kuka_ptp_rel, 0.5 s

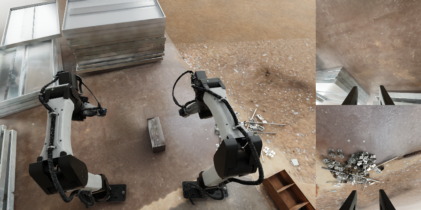R joints 6 89 83 -77 19 -90, 299 -253 216, 15 -31 -94, 99 10 13, 29. L joints 12 84 88 -75 -7 108, 301 315 241, 29 18 -94, -96 11 -27, 29. Camera -105 -18 881, 57 -1 -82, -3 -100 0

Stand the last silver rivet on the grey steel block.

R: PTP_REL {A1 -3.64, A2 0.71, A3 2.07, A4 -0.07, A5 -1.60, A6 -0.84}
R: GRIP(30.2)
L: GRIP(29.5)
